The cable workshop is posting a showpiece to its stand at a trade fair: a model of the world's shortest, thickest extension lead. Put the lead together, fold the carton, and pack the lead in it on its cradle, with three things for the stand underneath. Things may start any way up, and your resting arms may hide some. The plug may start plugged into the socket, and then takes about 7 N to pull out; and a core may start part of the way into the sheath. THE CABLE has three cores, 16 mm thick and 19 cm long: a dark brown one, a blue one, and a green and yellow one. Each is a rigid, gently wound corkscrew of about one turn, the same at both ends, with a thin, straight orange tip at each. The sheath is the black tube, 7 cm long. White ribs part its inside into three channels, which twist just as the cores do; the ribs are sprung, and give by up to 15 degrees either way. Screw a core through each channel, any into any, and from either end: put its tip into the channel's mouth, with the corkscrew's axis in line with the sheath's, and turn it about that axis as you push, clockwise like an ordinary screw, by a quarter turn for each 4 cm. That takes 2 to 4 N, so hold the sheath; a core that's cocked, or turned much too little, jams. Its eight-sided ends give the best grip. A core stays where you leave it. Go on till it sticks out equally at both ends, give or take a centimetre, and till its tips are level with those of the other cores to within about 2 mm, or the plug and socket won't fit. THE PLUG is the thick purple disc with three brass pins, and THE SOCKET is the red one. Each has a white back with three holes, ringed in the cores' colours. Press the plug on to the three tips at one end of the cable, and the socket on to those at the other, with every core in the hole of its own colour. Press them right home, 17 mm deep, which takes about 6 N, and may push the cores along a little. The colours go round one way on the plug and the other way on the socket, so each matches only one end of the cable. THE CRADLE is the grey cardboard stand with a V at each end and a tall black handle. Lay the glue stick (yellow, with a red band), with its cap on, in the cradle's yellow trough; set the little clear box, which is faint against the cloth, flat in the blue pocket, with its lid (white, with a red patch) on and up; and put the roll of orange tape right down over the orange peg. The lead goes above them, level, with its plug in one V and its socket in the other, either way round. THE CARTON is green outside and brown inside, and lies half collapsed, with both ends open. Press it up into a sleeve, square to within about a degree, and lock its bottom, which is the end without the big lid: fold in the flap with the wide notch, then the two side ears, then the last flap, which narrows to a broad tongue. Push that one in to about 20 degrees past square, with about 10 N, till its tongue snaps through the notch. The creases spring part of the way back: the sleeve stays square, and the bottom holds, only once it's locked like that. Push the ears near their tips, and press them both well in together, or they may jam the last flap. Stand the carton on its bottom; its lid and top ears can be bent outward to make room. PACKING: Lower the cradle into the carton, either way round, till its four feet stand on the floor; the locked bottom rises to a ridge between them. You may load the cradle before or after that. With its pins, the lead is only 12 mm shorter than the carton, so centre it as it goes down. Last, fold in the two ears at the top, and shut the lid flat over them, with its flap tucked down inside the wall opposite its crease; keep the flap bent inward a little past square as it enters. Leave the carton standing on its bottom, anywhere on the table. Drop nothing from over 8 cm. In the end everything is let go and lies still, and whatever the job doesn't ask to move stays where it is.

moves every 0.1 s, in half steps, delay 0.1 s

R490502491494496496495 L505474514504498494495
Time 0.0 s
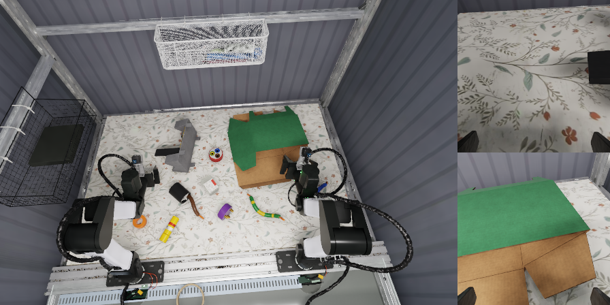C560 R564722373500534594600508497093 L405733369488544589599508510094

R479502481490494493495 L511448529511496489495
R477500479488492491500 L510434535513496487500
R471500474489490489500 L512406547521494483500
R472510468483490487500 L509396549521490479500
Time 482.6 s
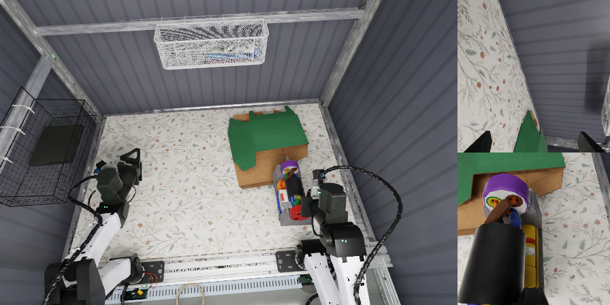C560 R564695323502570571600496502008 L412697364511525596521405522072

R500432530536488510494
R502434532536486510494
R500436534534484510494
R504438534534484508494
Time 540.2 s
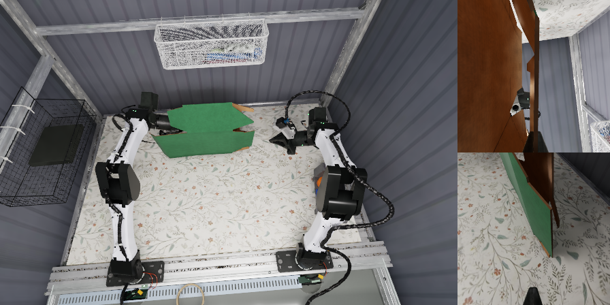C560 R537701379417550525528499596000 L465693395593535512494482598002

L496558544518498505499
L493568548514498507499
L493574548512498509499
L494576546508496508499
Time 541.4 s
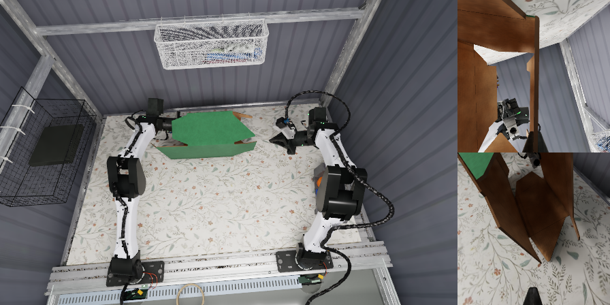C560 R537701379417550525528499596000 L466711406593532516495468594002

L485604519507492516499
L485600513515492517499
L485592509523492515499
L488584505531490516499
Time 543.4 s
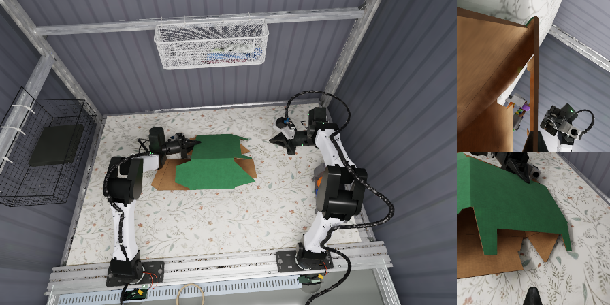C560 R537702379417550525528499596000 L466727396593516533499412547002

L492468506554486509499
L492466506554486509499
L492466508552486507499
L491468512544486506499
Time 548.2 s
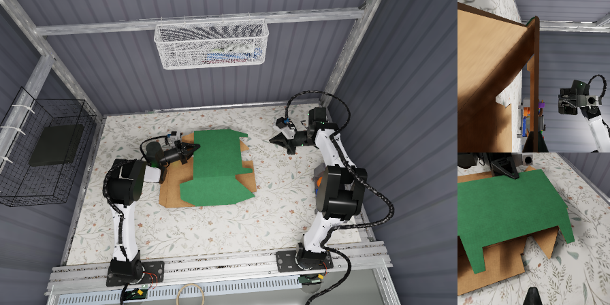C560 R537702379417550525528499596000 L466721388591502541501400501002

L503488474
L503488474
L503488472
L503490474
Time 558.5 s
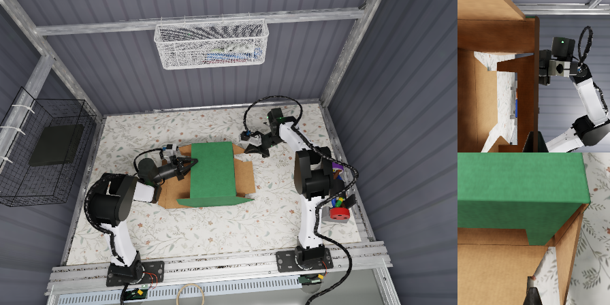C560 R515724380427568496493498600000 L466712365592500540501400499003

R522492505 L502522498490502501499
R522492505 L502518498492502502499
R524492505 L502512500494500502499
R522494505 L502510500
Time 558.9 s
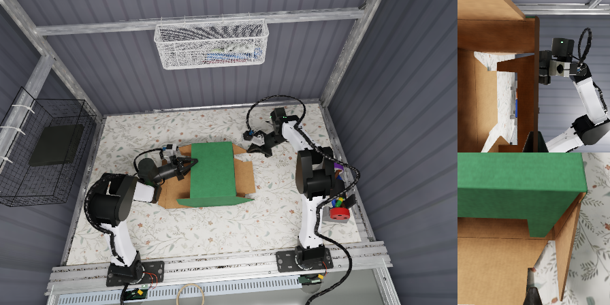C560 R518723380427568496492498600000 L466712365592500540501400499003

R516494505 L502510500
R510494505 L502510500
R506496504 L502510500
R506498504 L502512500
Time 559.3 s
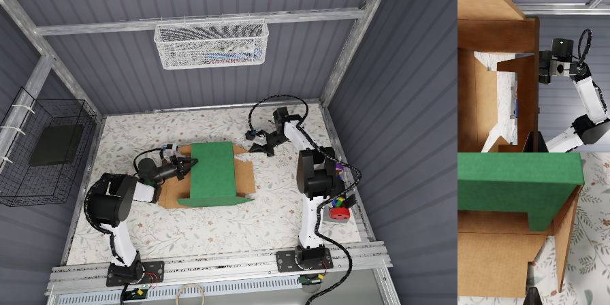C560 R519723380427568496492498600000 L466711365592501540501400499003

R506498504 L502512500
R506498504 L502512500
R506498504 L502510500
R506498504 L502510500
R506498504 L502512500
R506498504 L502512500
R506498504 L500512500
R504500504 L502512500
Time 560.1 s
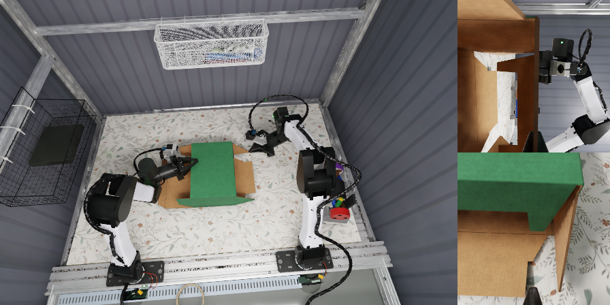C560 R520723380427568496492497600000 L466711365592501540501400499003

L502510500
L502510500
L502512500
L502512500
L502512500
R507512520496504506500 L502518498492502500499
R512526543491510514500 L500526498488502501499
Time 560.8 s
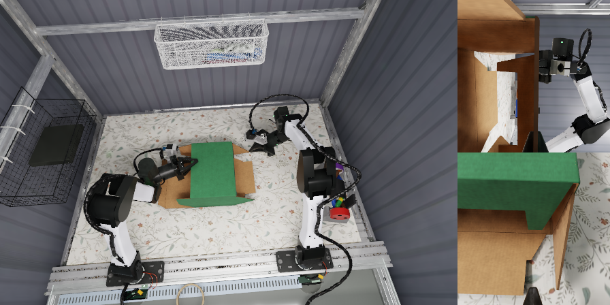C560 R520723381427568496492498600000 L466711365592501540501400499003

R509540563487514523500 L500526498488500501499
R500546568482518531500 L500526498488500501499
R489530554484516529500 L500526498488500501499
R458512534491510524500 L500526498488500501499
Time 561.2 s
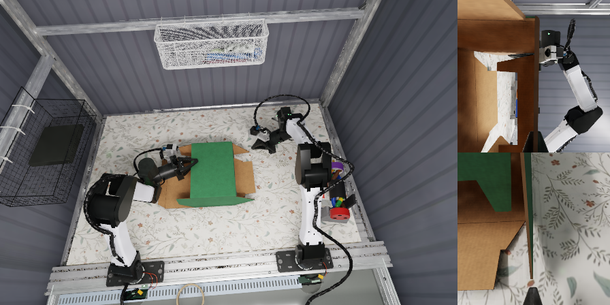C560 R523734391422562497500505600000 L466711365592501540501400499003

R431498516497506518500 L500526498488500501499
R430492492499502514500 L500526498488500501499
R436496467497500512500 L500526498488500501499
R455494442493500512500 L500526498488500501499
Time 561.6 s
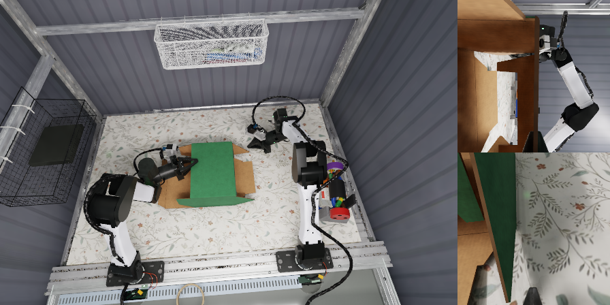C560 R516738390419559496502510599000 L466711365592501540501400499003

R473472443499500510500 L500526498488500501499
R473448449507500512500 L500526498488500501499
R465446450511498513500 L500526498488500501499
R449452447509498513500 L500526498488500501499
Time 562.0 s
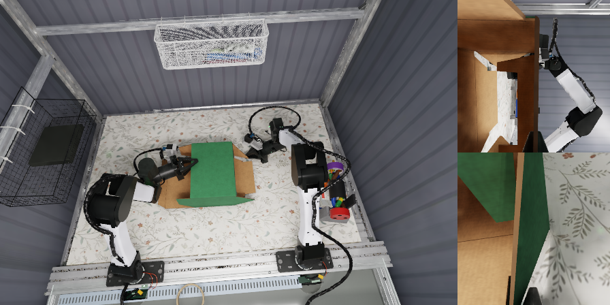C560 R515739381419559495503513599000 L466711365592501540501400499003

R437456449509496515500 L500526498488500501499
R426456458511496515500 L500526498488500501499
R421456470513496515500 L500526498488500501499
R439456485513498513500 L500526498488502501499
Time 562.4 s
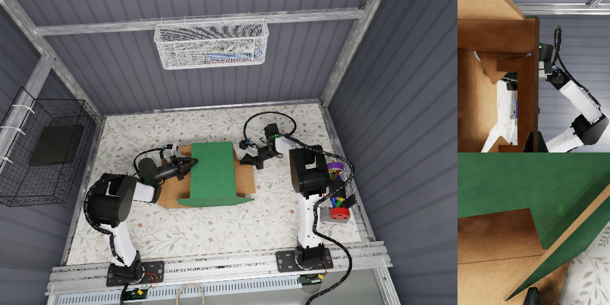C560 R507739374418558495502512599000 L466711365592501540501400499003

R454456494511498511500 L500526498488502501499
R478458503512500509500 L500526498488500501499
R498462508510500507500 L500526498488500501499
R507464510512500507500 L500526498488500501499
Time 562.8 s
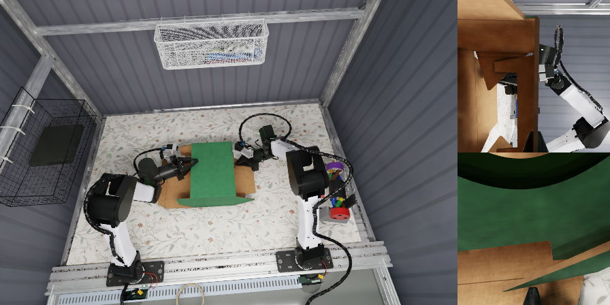C560 R504739373418557495502512599000 L466711365592501540501400499003

R515464513512500505500 L500526498488500501499
R519466513510500505500 L500526498488500501499
R525466515510500505500 L500526498488500501499
R545464512510500505500 L500526498488500501499
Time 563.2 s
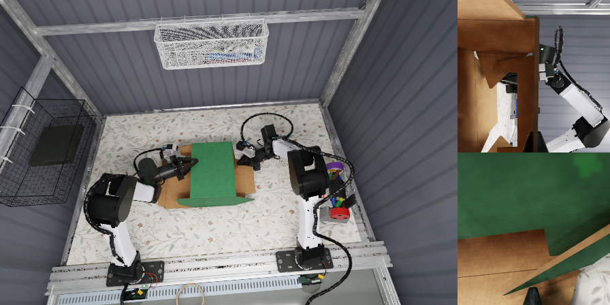C560 R507738374418557496503511599000 L466711365592501540501400499003

R562464509508498504500 L500526498488500501499
R576464498506500504500 L500526498488500501499
R583462490504500506500 L500526498488500501499
R567464479500498506500 L500526498488500501499
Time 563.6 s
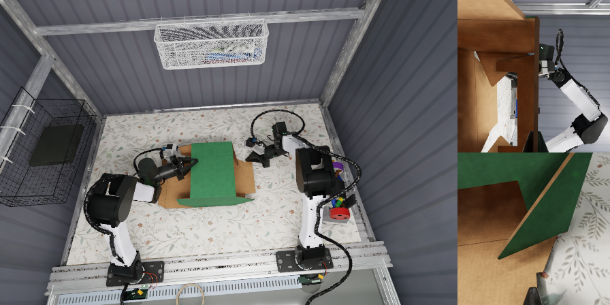C560 R520737377419558500506510599000 L466711365592501540501400499003

R541462452494502508500 L500526498488500501499
R518462427490506507500 L500526498488500501499
R504464430489506509500 L500526498488500501499
R498464426487510509500 L500526498488502501499
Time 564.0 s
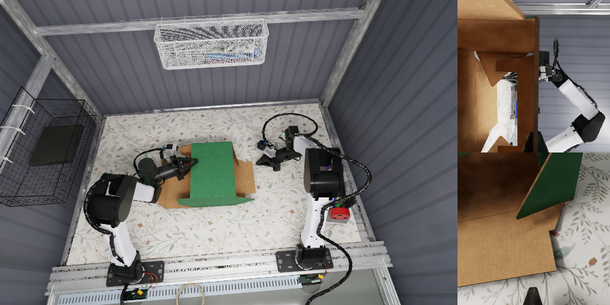C560 R527736368419559498509516598000 L466711365592501540501400499003

R494468428485516509500 L500526498488500501499
R496476432486516507500 L500526498488500501499
R495474434486518507500 L500526498488500501499
R495474438486520507500 L500526498488500501499
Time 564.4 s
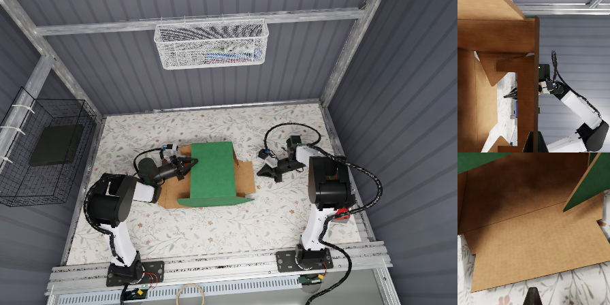C560 R527734357419558498515525596000 L466711365592501540501400499003

R495480436486520507500 L500526498488500501499
R496478432484520507500 L500526498488500501499
R498480430484522507500 L500526498488500501499
R498482428482522507500 L500526498488500501499
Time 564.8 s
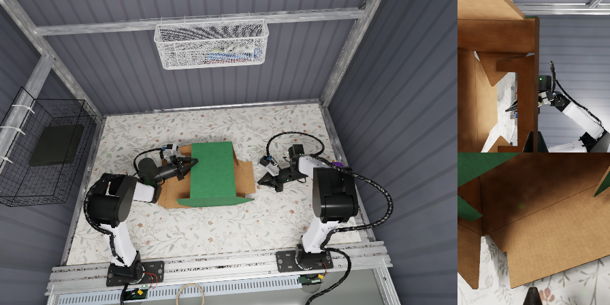C560 R527733345419558499523534591000 L466711365592501540501400499003

R496484424480522507500 L500526498488500501499
R494486424480522507500 L500526498488500501499
R494488422480522507500 L500526498488500501499
R473494435484518507500 L500526498488500501499
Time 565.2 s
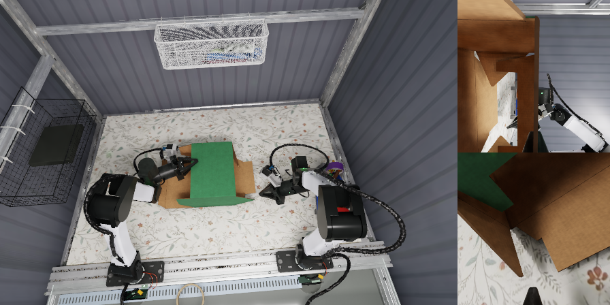C560 R528732331419558501533544584000 L466711365592501540501400499003

R451500449488514507500 L500526498488500501499
R433506478494510508500 L500526498488502501499
R428508504498508506500 L500526498488502501499
R450500543506510506500 L500526498488500501499
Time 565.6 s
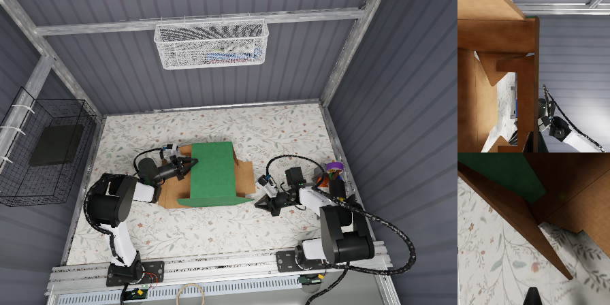C560 R519733324418557499535551579000 L466711365592501540501400499003

R470494569512510505500 L500526498488500501499
R480492577512508503500 L500526498488500501499
R476484583514504503500 L500526498488500501499
R462482576516502505500 L500526498488500501499
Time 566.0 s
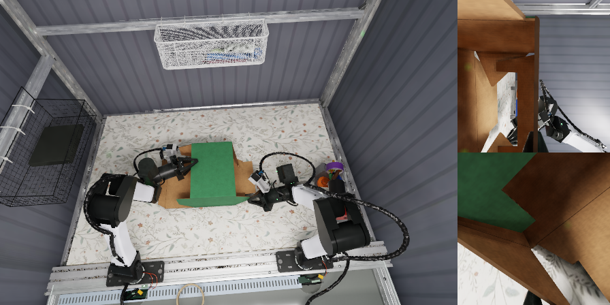C560 R515734332417556501536552577000 L466711365592501540501400499003

R453484566514500505500 L500526498488500501499
R441484549512500505500 L500526498488500501499
R434484541510498505500 L500526498488500501499
R444484529510500505500 L500526498488500501499
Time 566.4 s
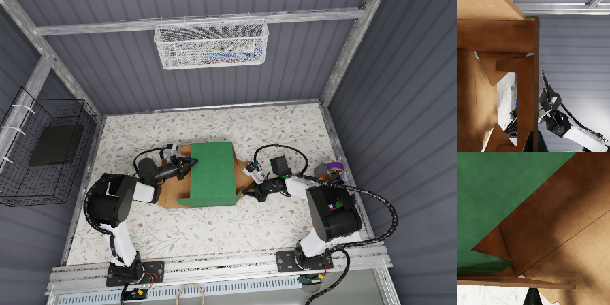C560 R508733338417555501535552577000 L466711365592501540501400499003

R455486524508500504500 L500524498488500501499
R481488517510502503500 L500526498488500501499
R499490516510502503500 L500526498488500501499
R511492513512504501500 L500526498488500501499
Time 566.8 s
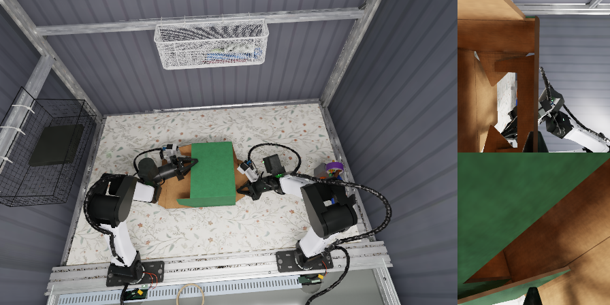C560 R505734339417556500536554576000 L466711365592501540501400499003

R520494509510504501500 L500526498488500501499
R528494507510502501500 L500526498488500501499
R536496504510502501500 L500526498488502501499
R552490501510500501500 L500526498488502501499
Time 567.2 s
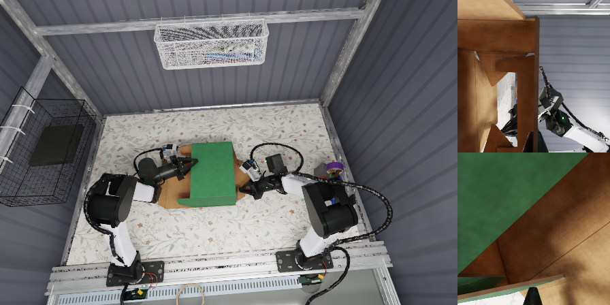C560 R509734341417556502538553576000 L466711365592501540501400499003

R558484497510496503500 L500524498488500501499
R558478493508494502500 L500526498488500501499
R532472494510492507500 L500526498488500501499
R520470493512490507500 L500526498488500501499
